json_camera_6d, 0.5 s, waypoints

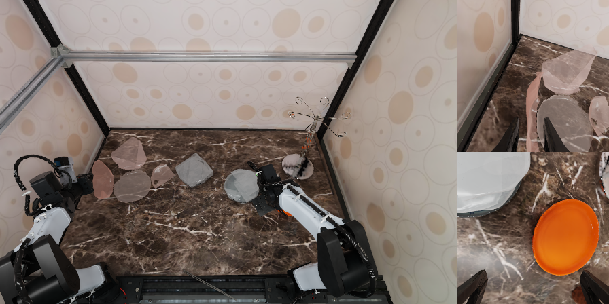R 174 194 885, 16 30 94, 89 -45 -1, 94. L -529 92 849, -10 -37 92, 97 -25 0, 29. Camera 893, 2 -63 -78
{"right": {"position": [0.174, 0.194, 0.885], "rotation": [-0.416, -0.842, 0.342, 0.895, -0.447, -0.012], "gripper": 0.094}, "left": {"position": [-0.529, 0.092, 0.849], "rotation": [-0.230, -0.894, -0.386, 0.968, -0.250, 0.003], "gripper": 0.029}}

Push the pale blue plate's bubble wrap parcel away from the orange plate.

{"right": {"position": [0.146, 0.141, 0.923], "rotation": [0.042, -0.927, 0.374, 0.987, -0.019, -0.160], "gripper": 0.095}, "left": {"position": [-0.529, 0.095, 0.853], "rotation": [-0.235, -0.896, -0.376, 0.967, -0.254, 0.001], "gripper": 0.030}}
